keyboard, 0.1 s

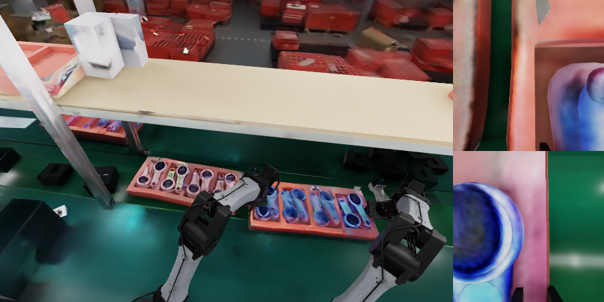R 613 793 451, 2 91 42, 100 2 -9, 18. L 133 803 496, 3 93 37, 100 1 -9, 18. Camera 871, 2 71 70, 100 -3 0

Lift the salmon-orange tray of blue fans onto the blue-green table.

R> a2 s14 x18 L> a2 s14 x18
